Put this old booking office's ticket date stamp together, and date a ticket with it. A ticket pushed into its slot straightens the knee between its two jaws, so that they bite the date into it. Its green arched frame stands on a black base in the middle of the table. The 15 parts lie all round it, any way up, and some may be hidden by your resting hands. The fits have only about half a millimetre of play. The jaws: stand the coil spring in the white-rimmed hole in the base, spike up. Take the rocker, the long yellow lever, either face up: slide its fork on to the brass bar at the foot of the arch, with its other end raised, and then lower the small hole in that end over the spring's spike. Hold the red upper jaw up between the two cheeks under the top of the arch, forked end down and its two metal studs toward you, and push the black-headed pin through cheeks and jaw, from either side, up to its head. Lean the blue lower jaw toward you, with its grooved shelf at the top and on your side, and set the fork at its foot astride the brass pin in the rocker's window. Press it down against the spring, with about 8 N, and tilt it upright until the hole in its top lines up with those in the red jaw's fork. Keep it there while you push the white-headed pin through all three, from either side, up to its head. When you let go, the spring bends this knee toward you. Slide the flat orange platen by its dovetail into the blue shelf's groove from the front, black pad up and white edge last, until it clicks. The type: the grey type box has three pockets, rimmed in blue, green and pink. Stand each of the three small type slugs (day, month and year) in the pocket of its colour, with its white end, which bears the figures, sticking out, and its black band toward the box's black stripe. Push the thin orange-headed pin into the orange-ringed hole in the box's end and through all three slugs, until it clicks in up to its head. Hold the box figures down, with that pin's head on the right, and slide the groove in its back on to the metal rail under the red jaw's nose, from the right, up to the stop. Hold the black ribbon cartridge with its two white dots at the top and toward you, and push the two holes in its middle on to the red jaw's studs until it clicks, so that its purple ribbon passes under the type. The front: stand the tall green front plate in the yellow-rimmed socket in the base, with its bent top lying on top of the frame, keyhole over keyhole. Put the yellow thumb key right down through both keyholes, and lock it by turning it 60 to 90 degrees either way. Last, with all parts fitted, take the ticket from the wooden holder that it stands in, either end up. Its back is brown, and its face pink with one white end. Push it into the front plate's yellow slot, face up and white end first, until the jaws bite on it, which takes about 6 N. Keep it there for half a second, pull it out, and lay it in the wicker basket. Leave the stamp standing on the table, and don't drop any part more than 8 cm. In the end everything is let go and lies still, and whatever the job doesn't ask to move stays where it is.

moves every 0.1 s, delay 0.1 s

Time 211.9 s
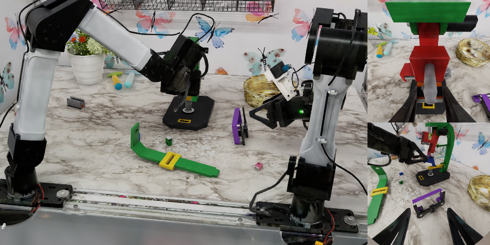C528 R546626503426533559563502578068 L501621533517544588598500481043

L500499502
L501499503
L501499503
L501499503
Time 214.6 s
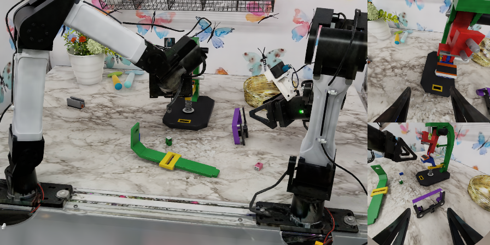C528 R546626503426533559563502578068 L489620523500552586600497501066

L452495506499480498500
L450496507499480499500
L450496508499481499500
L448498509498481499500
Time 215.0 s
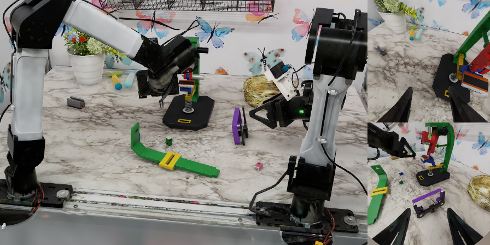C528 R546626503426533559563502578068 L478621527486555582598495520062

L447499510498481499493
L448501509498482499492
L450503508497483500495
L450506509496484500500
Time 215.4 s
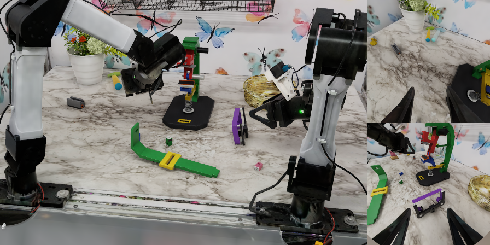C528 R546626503426533559563502578068 L464623532472557577592494538054

L451509509496484500500
L453511509495484499500
L455514509494484500500
L456518510493484500500
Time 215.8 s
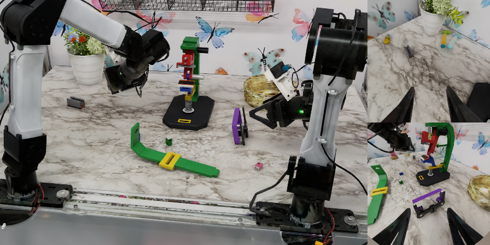C528 R546626503426533559563502578068 L450624538461560570584492554054

L459519511493484500500
L460520511493484500500
L462519512493483500500
L466518510494485500500
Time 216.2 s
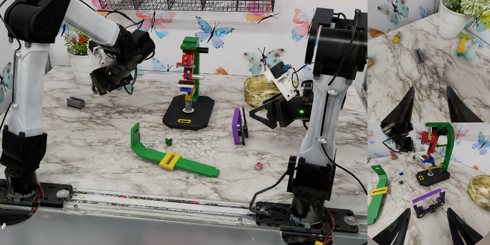C528 R546626503426533559563502578068 L437629545450564559573494568054

L469519509493484500500
L473519507493485500500
L476518506493485500500
L481515499493489501500
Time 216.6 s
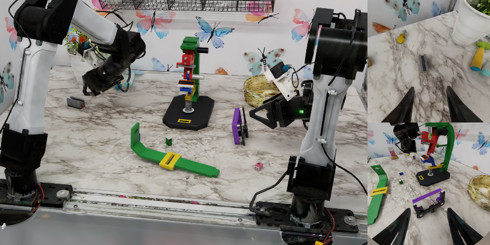C528 R546626503426533559563502578068 L428635552444567548561494579054

L484514496493490501500
L487512495494492501500
L488512496494492501500
L488512494494493502500
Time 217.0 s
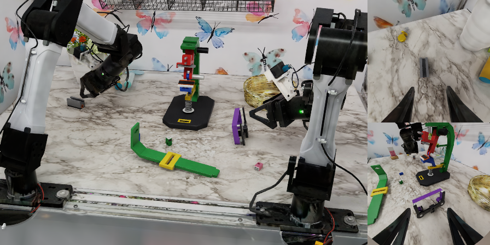C528 R546626503426533559563502578068 L425638555441569541553495585054

L490509492494494502500
L491509492495496503500
L492508493495497503500
L491509494495498503500
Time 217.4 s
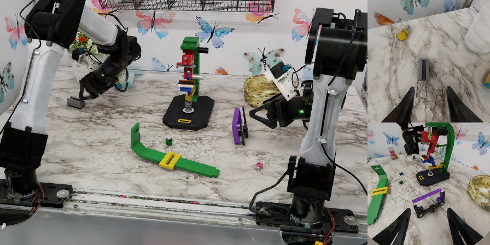C528 R546626503426533559563502578068 L424640556440570538549496587054

L492509495495498503500
L493507494496498503500
L494505494496499502500
L495503492496499502500
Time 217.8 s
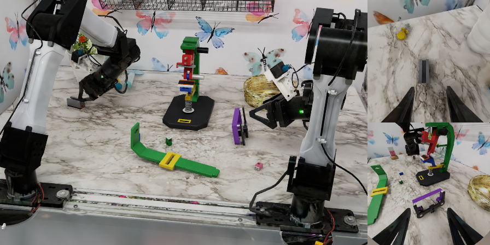C528 R546626503426533559563502578068 L423642557439570536548497588054

L495503492496499502500
L495502492497499503500
L495502492496499503500
L495502492496499503500
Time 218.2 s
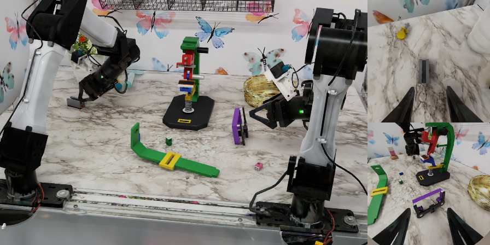C528 R546626503426533559563502578068 L423642557439571536548497588054

L495502493497499503500
L497502495
L498501498
L498500499
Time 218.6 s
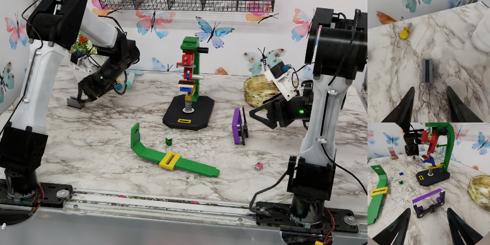C528 R546626503426533559563502578068 L422643556438571534548500588054

hold
hold
hold
hold
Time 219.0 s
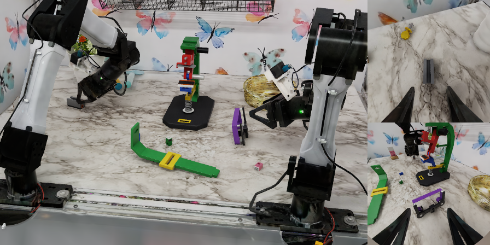C528 R546626503426533559563502578068 L422643555437570533547501588054

hold
hold
L497502501
L494505502
L492508504
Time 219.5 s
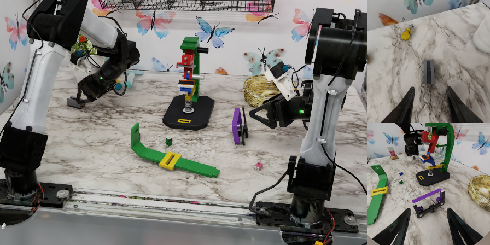C528 R546626503426533559563502578068 L421643555437570533547500588054

L490510504
L491512504
L493513503
L495511502
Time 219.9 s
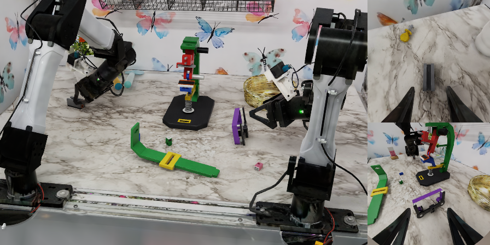C528 R546626503426533559563502578068 L419644557437570533546499589054

L495510502
L494509503
L495509502
L495510502
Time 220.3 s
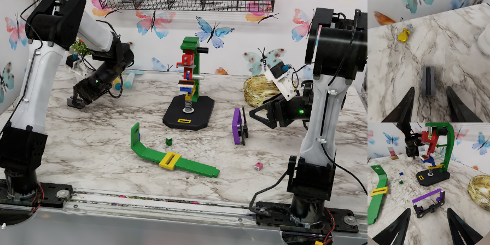C528 R546626503426533559563502578068 L417646558437570534546499589054

L496510501
L497508501
L497507500
L498506499
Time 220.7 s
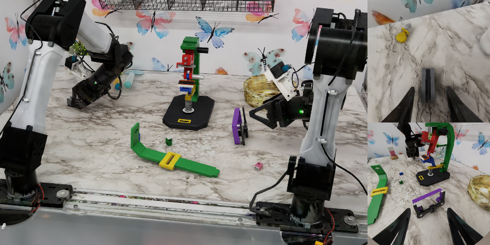C528 R546626503426533559563502578068 L416647558436569534546499589054

L499505499
L499505498
L499505499
L499504499
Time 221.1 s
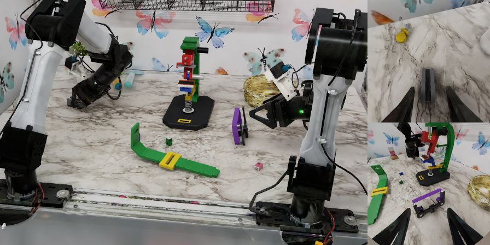C528 R546626503426533559563502578068 L416648558436569534547500588054

L500503499
L501502500
L501502500
hold
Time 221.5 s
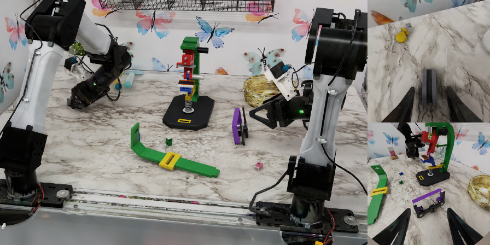C528 R546626503426533559563502578068 L416649558436569534547500588054

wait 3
L501501499500501499460
L501500499500501499460
L500499499500500500476
L501498500500500499490
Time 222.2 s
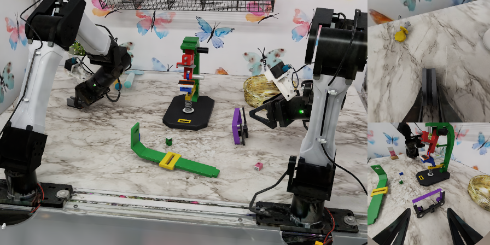C528 R546626503426533559563502578068 L416649558437570534548501588022

L501498500500500499490
L501498500500500499490
L501495500
L501491500
L501483500
L501475500
L501470500
